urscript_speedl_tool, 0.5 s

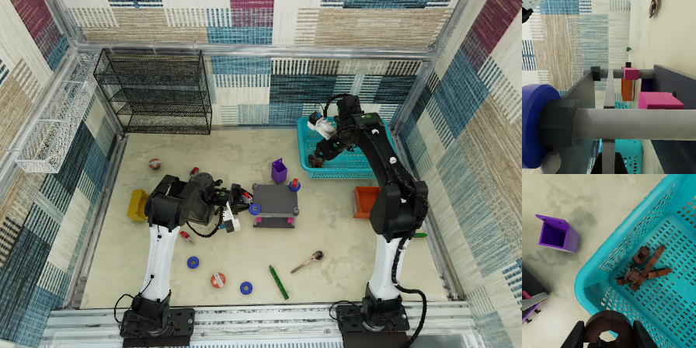R 212 799 652, -33 88 34, 74 1 68, 37. L 1 901 514, 99 0 -15, 0 100 1, 6. Camera 982, 1 82 57, 100 -1 0

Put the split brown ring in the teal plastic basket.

speedl(in_tool([-0.008, 0.064, 0.068, 0.00, 0.07, 0.00]), a=5) # right
rq_move(172) # right
speedl(in_tool([0.000, 0.000, 0.000, 0.00, 0.00, 0.00]), a=5) # left
rq_move(255) # left
